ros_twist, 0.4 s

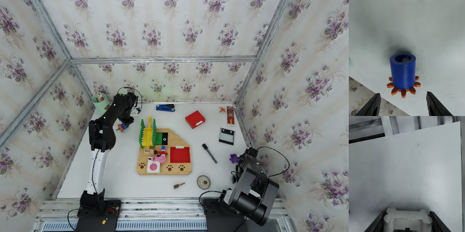R 129 -434 18, -5 -22 -97, -98 19 0, 56. L 489 275 80, 7 36 -93, -69 -66 -30, 61. Camera -127 -60 887, 64 -1 -77, -1 -100 0

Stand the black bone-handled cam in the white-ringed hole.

right_twist: {linear: {x: -0.003, y: 0.042, z: 0.020}, angular: {x: 0.02, y: 0.00, z: 0.00}}
right_gripper: {position: 0.014}
left_twist: {linear: {x: 0.000, y: 0.000, z: 0.000}, angular: {x: 0.00, y: 0.00, z: 0.00}}
left_gripper: {position: 0.062}
